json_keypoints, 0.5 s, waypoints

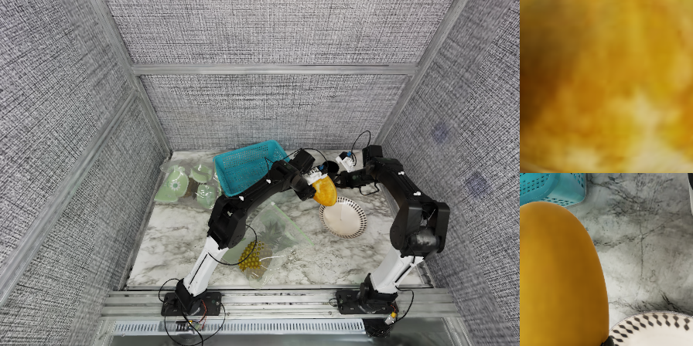R 410 -245 157, 32 56 -76, 30 -82 -48, 0. L 377 -134 150, 20 -52 -83, -91 -40 3, 48. Camera -121 66 887, 63 0 -78, -1 -100 0
{"right": {"points": [371.9, -313.0, 248.5, 406.8, -237.3, 161.6, 412.9, -253.7, 152.0]}, "left": {"points": [352.7, -71.9, 249.8, 345.7, -148.1, 151.3, 408.3, -120.6, 149.3]}}

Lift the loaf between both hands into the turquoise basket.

{"right": {"points": [406.0, -254.1, 262.3, 445.7, -174.8, 180.9, 451.8, -190.8, 170.7]}, "left": {"points": [389.1, -16.5, 272.0, 385.2, -100.1, 179.5, 448.1, -75.1, 179.0]}}
